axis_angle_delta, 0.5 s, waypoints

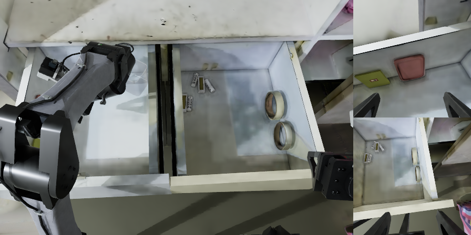R 169 -292 292, 65 -7 -76, -8 -100 2, 65. L 378 281 149, 9 84 -53, 98 -17 -10, 91. Camera 53 1 728, 42 -3 -91, -2 -100 2

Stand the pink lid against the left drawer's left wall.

right position: 0.0 0.0 0.0; rotation: -0.59 -0.27 0.76 0.1; gripper: 6.6
left position: -0.6 0.0 0.6; rotation: -0.63 0.52 -0.57 0.7; gripper: 9.2
